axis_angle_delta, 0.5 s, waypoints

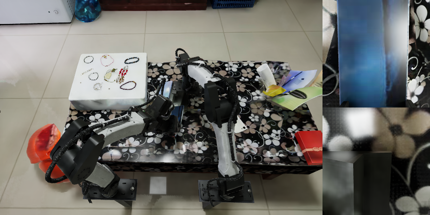R 449 -94 29, 10 -2 -99, -16 -99 0, 94. L 245 -26 74, 26 -51 -82, -14 -86 49, 52. Camera -146 3 852, 54 3 -84, 2 -100 -2

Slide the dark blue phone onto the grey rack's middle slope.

right position: 0.2 -4.1 1.1; rotation: 0.31 -0.95 0.06 2.6
left position: 0.3 -1.2 1.2; rotation: -0.63 -0.51 -0.58 3.6; gripper: 1.0
